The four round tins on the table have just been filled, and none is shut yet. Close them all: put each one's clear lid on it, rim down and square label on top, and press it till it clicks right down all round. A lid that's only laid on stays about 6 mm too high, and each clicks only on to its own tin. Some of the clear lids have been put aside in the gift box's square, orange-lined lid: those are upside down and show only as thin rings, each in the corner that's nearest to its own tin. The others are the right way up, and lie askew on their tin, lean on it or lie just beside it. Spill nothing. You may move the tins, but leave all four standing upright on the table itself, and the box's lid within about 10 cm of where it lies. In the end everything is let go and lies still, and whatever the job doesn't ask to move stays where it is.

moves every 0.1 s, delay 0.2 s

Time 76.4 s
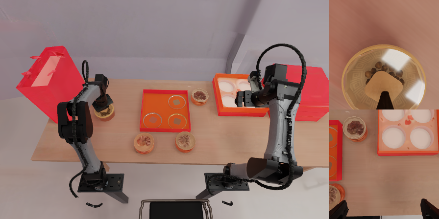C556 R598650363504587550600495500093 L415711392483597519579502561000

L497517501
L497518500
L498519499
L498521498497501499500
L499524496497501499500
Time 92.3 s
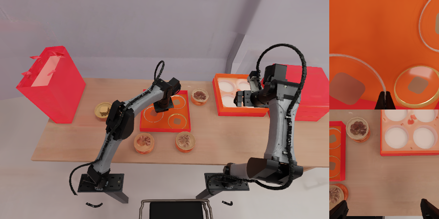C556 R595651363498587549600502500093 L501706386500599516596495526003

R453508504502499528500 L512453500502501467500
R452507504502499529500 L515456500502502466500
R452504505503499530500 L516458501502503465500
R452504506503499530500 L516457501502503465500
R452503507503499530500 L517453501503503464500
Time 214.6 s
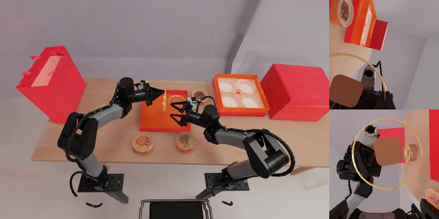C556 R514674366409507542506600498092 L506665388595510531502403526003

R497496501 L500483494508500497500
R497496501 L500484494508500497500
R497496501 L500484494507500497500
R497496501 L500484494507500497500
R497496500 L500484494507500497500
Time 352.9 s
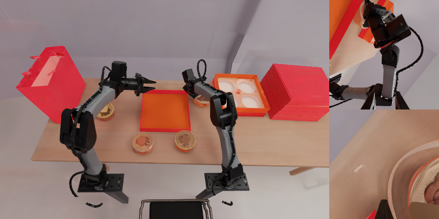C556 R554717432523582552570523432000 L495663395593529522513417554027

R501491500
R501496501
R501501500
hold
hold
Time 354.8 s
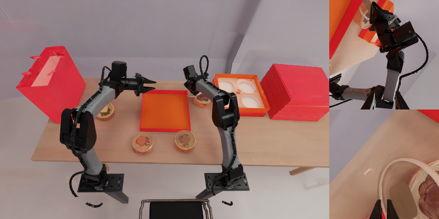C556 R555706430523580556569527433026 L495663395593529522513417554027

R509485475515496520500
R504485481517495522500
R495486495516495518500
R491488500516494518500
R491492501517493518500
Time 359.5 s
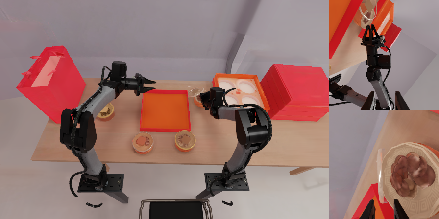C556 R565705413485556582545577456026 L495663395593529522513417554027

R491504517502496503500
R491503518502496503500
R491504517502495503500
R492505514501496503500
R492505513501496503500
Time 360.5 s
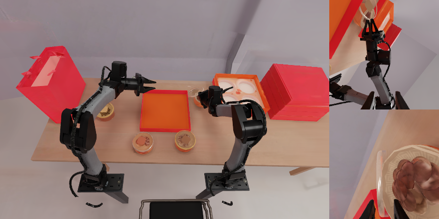C556 R563709418482555582545578457026 L495663395593529522513417554027

R493503508501497502500
R493504508501497502500
R493504507501497502500
R493504507501496502500
R493504507500496502500
R493505507500497502500
R494505507500497502500
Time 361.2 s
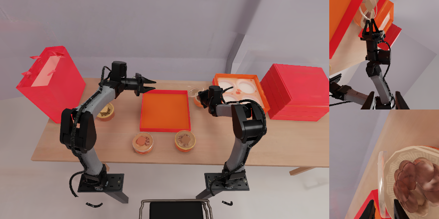C556 R563708419482554582544579457026 L495663395593529522513417554027

R494505507500497502500
R494505507500497502500
R494505507500497502500
R494505507500497502500
R494504506500497502500
R496501503
R497498502
R499497502
R499497502
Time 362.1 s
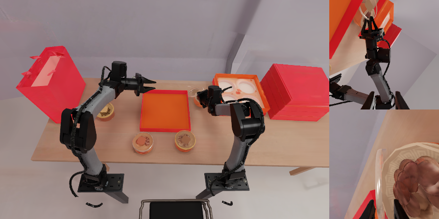C556 R562710420479555581544579457026 L495663395593529522513417554027

R499498502
R499498502
R499498502
R499498502
R499498502
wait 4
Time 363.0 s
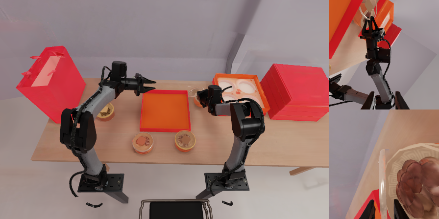C556 R561709420478554581544580459026 L495663395593529522513417554027

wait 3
R500500500500500499494
R500500500500500499494
R500500500500500499488
R500500500500500499488
R500500499500500500490
R500500499500500500492
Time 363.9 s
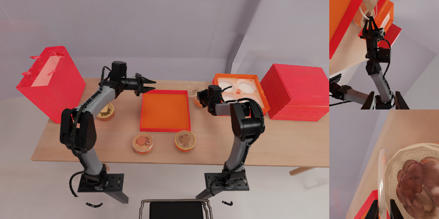C556 R561709420478554581544580459015 L495663395593529522513417554027

R500500499500500500495
R500500499500500499495
R500500499500500499504
hold
hold
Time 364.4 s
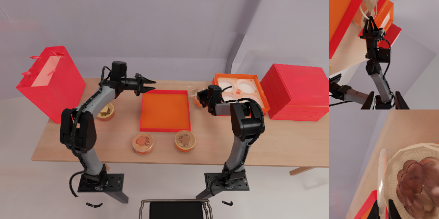C556 R561709421478554581544580459013 L495663395593529522513417554027

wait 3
R500494499503504502500
R501487499505509503500
R503481498507513505500
R503477496508516506500
R503473494511518508500
R505471493513520509500
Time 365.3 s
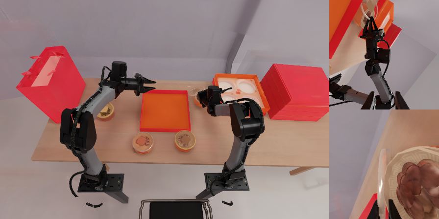C556 R562709420484552584539581457013 L495663395593529522513417554027

R508475490514522510500
R509479487515524510500
R510480485515525510500
R511479484516526511500
R513478485517527511500
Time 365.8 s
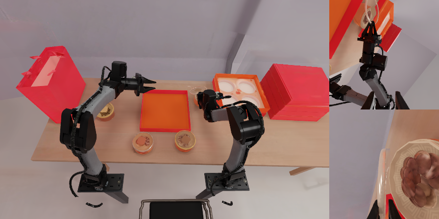C556 R562705416500541591523589460013 L495663395593529522513417554027

R514478484518527512500
R515483484517525511500
R515490483514523510500
R514501486510518507500
R512509489506513505500
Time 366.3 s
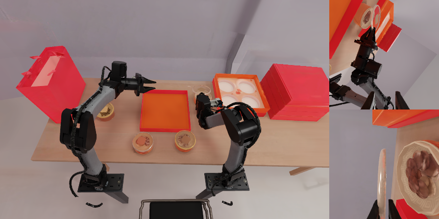C556 R563700412522525594504596473013 L495663395593529522513417554027

R509513491503509503500
R507513493501505502500
R504512494501503502500
R503514494
R503515494
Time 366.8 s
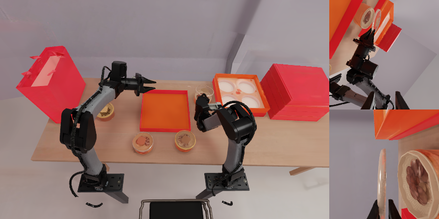C556 R566701411530521593498598479013 L495663395593529522513417554027

R503513494
R503510494
R503508494
R503508494
R503509494
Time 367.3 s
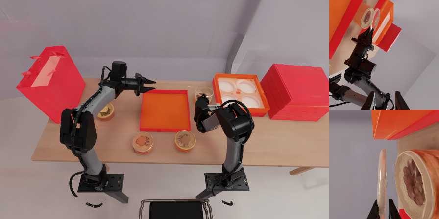C556 R566703411530520593497598480013 L495663395593529522513417554027

R503509494498502500500
R503509494498502500500
R503509494497502500500
R503510494497502500500
R503510494497502500500
R503510494497501500500
R502510494
R502510494
R502510494
R502510494
R503510494497501501500
R502508495
R501506497
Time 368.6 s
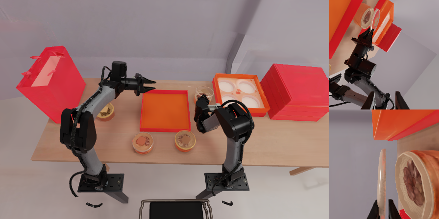C556 R566703410530520593497598480013 L495663395593529522513417554027

R501504497
R501504498
R501504498
R501504498
R501504498
R501504498
R501504498
R501503498
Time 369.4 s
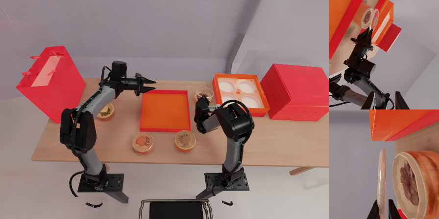C556 R566704410531521593496598479013 L495663395593529522513417554027

R501502498
hold
hold
hold
hold
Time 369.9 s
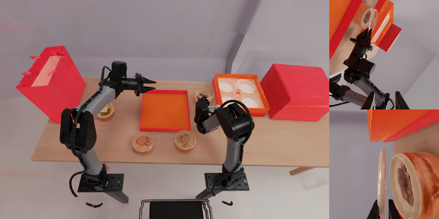C556 R567705409531522592496597478013 L495663395593529522513417554027

R498501500501500499500
R497504501502500499500
R496506501
R495506501503500499500
R497504501
R498503501
R499500502
R498498502
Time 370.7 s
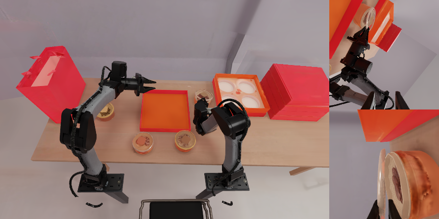C556 R566709409532522592496598478013 L495663395593529522513417554027

R498498502
R498498501
R498497501
R498497501
R498497501
R498497501
R498498501
R498498501
R498499501
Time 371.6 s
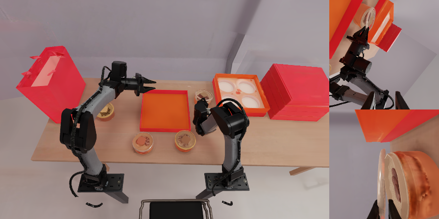C556 R566709409532520593496598480013 L495663395593529522513417554027

hold
hold
hold
hold
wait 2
R500498501
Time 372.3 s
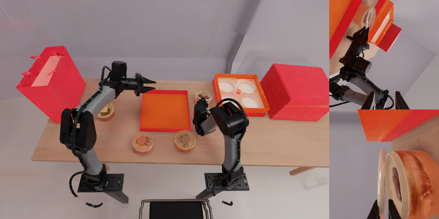C556 R566709409532520593497598480013 L495663395593529522513417554027

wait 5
R499499500
R499499499
R498499497
R498499496
R498499495
R499500494
R500500494
R500499496
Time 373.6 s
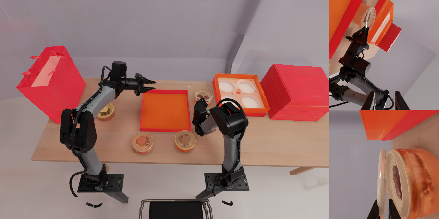C556 R565709409531519593497598480013 L495663395593529522513417554027

R500498497
R500498497
R500498497
R500498497
R500498497
R500498497
R500498498
R501497499
R501497499
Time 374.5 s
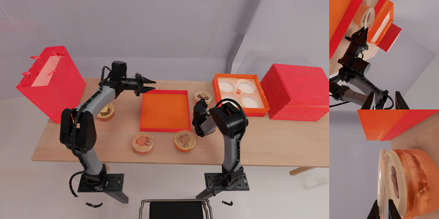C556 R565709408532520593498598480013 L495663395593529522513417554027

R501497499
R501497499
R501497500
R501497500
R500497500
R500497500
R500497500
R501497500
R500497500
R501498500
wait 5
R501498500501499500500
R501499499502498500500
R502500499503497499500
R501498500504496499500
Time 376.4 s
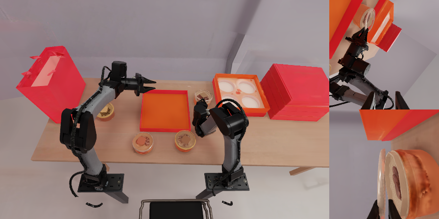C556 R565709407531519593497598480013 L495663395593529522513417554027

R500499501504495499500
R500501501503495498500
R501504501501496498500
R501506500500497498500
R501508499
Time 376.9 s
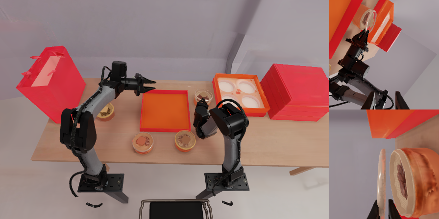C556 R565707406528515595497599485013 L495663395593529522513417554027

R501509498
R501508499
R500508500
R500507501
R500507501
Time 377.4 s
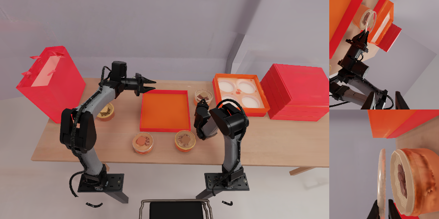C556 R565707406528514595498599486013 L495663395593529522513417554027

R500508501
R500508501
R500508501
R501508501
R500508501
R500508501
R501508501
R501508501
R501508501
R501508501
R501508501
R501508501
R501507500
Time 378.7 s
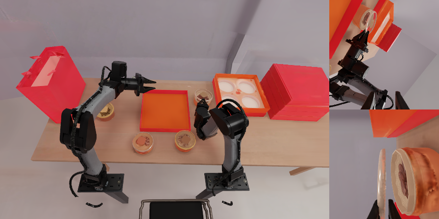C556 R565707406527514595498599486013 L495663395593529522513417554027

R501505500
R501504500
R501504500
R501504500
R501504500
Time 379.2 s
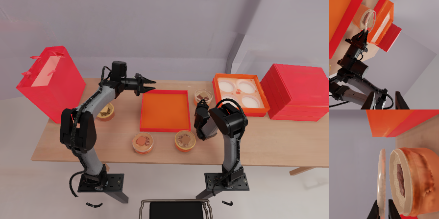C556 R565708406526514596499599486013 L495663395593529522513417554027

R501504500
R501504500
R500504500
R500503500
R500504500
R500503500
R500503500
R500504500
R500506500
R501507500
R500507500
R501504501
R500501502
R500500502
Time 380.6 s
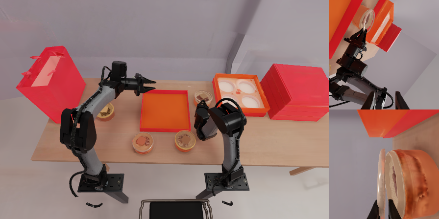C556 R565710406526515595500599485013 L495663395593529522513417554027

R500498502
R500498501
R500498502
R500498502
R500498501
R500498501
R500498502
R500498502
R500498501
R500498501
R500498502
R500498502
R500498502
R500498502
R500498502
R500498501
R500498501
R500498501
R500498501
R500498501
R500498501
R500498501
R500498501
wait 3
R499498500
R499497499
R499496499
R499495498
R499494498
R499493497
R499493497
R499493497
R499493497
R499493497
R499494497
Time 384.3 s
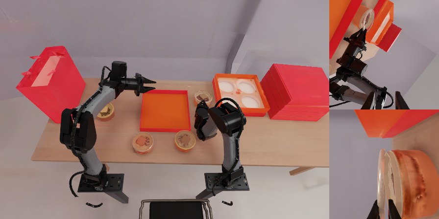C556 R566710406526515595500599484013 L495663395593529522513417554027

R499497498
hold
hold
hold
R500500498
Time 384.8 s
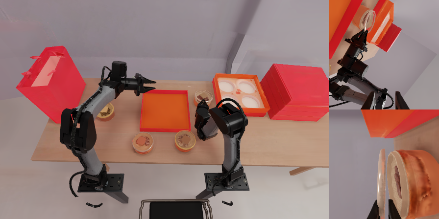C556 R566709406526515595499599485013 L495663395593529522513417554027

R500501497
R500501496
R499500496
R499498498
R499498499
R499497499
R499498499
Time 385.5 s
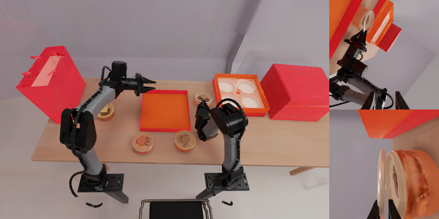C556 R566709405526516595500599484013 L495663395593529522513417554027

R499498499
R499497499
R499497499
R499497499
R498498499
R499498499
R499498500
R499498500
R499497500
R498498500
R498498500
R499498500
R499498500
R499497500
R499498500
R499498500
R498498500
R498497500
R499498500
R499497500
R499498500
R498498500
R498497500
R499498500
R499498500
R499496500
R499495500
R498495499
R498496498
R498499497
R498500497
R498500498
R499500498
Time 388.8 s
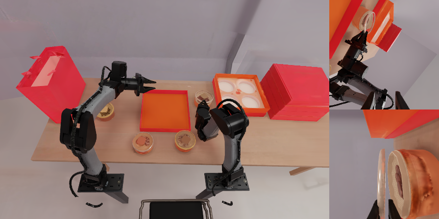C556 R566708404526515595500599484013 L495663395593529522513417554027

hold
hold
R499499499
R498498499
R498499500
R499499500
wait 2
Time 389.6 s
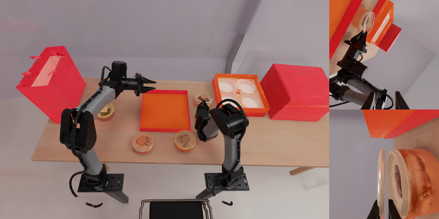C556 R566708404526515595500599484013 L495663395593529522513417554027

R500499500501501500514
R500499500501501500507
hold
hold
hold
